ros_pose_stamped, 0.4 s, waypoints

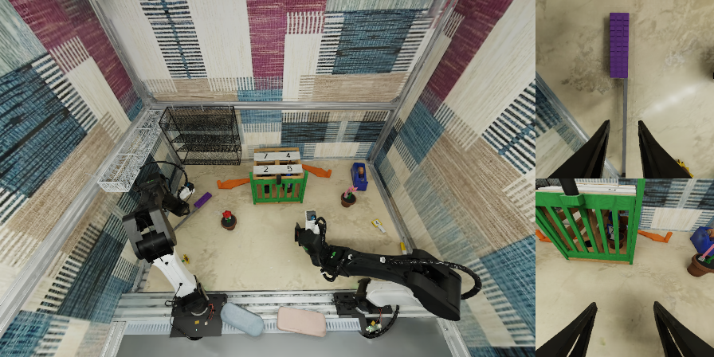R 269 -117 113, 90 7 -43, 9 -100 1, 74. L 368 434 79, 22 -15 -97, -54 -84 1, 36. Camera -124 30 897, 64 1 -77, -1 -100 -2
right_pose: {position: {x: 0.2693, y: -0.1167, z: 0.1133}, orientation: {x: -0.844, y: -0.040, z: -0.535, w: 0.018}}
right_gripper: {position: 0.0736}
left_pose: {position: {x: 0.3682, y: 0.4340, z: 0.0790}, orientation: {x: 0.952, y: -0.276, z: 0.125, w: 0.041}}
left_gripper: {position: 0.0361}

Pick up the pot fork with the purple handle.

right_pose: {position: {x: 0.2692, y: -0.1168, z: 0.1131}, orientation: {x: -0.844, y: -0.040, z: -0.535, w: 0.018}}
right_gripper: {position: 0.0742}
left_pose: {position: {x: 0.3796, y: 0.4257, z: 0.0381}, orientation: {x: 0.952, y: -0.276, z: 0.127, w: 0.032}}
left_gripper: {position: 0.0370}
